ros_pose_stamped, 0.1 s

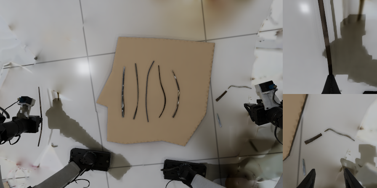R 358 -429 122, 22 11 -97, 41 -91 -1, 49. L 173 467 63, -2 -2 -100, 9 -100 2, 2. Camera 397 -13 746, -8 4 -100, 11 -99 -5
right_pose: {position: {x: 0.3583, y: -0.4294, z: 0.1218}, orientation: {x: -0.970, y: -0.206, z: -0.122, w: 0.033}}
right_gripper: {position: 0.0492}
left_pose: {position: {x: 0.1734, y: 0.4667, z: 0.0631}, orientation: {x: 0.999, y: 0.046, z: -0.009, w: 0.009}}
left_gripper: {position: 0.0016}

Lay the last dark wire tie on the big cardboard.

right_pose: {position: {x: 0.3583, y: -0.4294, z: 0.1217}, orientation: {x: -0.970, y: -0.206, z: -0.122, w: 0.033}}
right_gripper: {position: 0.0491}
left_pose: {position: {x: 0.1769, y: 0.4543, z: 0.0831}, orientation: {x: 0.998, y: 0.054, z: -0.007, w: 0.010}}
left_gripper: {position: 0.0000}
